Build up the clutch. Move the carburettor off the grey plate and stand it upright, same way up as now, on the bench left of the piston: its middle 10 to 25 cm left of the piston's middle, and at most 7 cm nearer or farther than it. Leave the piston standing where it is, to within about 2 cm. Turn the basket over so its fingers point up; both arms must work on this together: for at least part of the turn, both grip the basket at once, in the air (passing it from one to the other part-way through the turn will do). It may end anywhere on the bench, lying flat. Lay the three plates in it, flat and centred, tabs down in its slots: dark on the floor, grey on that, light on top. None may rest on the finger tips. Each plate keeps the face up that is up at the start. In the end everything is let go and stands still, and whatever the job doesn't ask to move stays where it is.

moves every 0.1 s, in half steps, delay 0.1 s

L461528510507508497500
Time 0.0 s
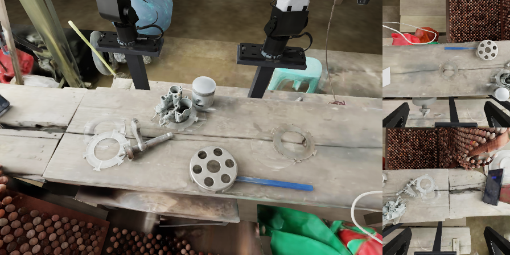C556 R430532334493588453401498511095 L568532317496590456401501512095

L422556520515516494500
L390580528521522493500
L391578530518518492500
L398574525516512491500
L399574523513512490500
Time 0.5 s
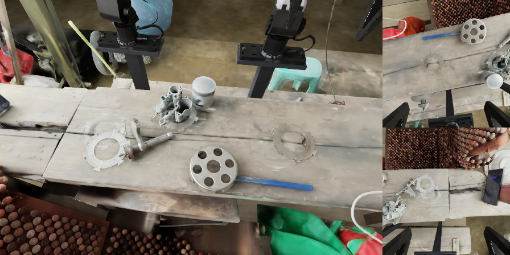C556 R430532334493588453401498511095 L549546322493595470405502530095

L396578520516512491500
L395586518520512490500
L392588517520512490500
L393586519518512490500
L392586521518512490500
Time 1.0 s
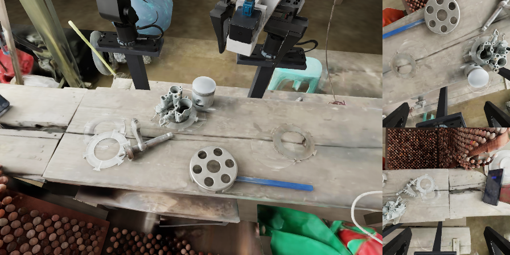C556 R430532334493588453401498511095 L525562328496599484411503546095

L391586524520514492500
L389586525520516492500
L383580525521516493500
L407556515513510499500
L433538511506502504500
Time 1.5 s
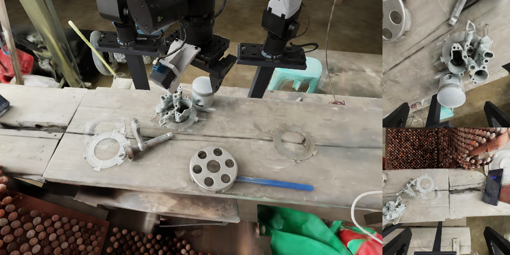C556 R430532334493588453401498511095 L503581333503600498419504559095

L466518508
L480508504501494502500
L490506502
L495506504
L495502504
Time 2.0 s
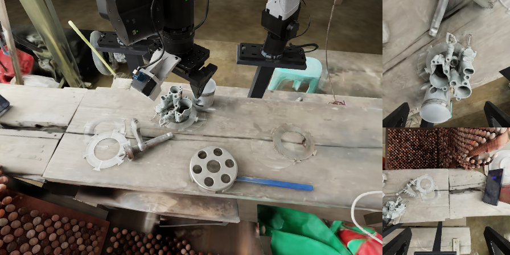C556 R430532334493588453401498511095 L496585334501600499419501559095

L495500504
L497500503
L497500503
L497500503
L497500503
L497500503
L497500503
L500500504
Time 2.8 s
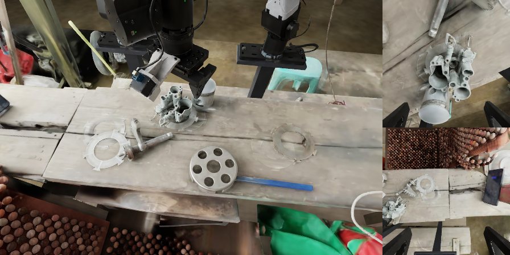C556 R430532334493588453401498511095 L496585334501600499419501558095

L502500506
L504500505
L504500505
L504500505
L504500505
L504500505
L504500505
L503500503
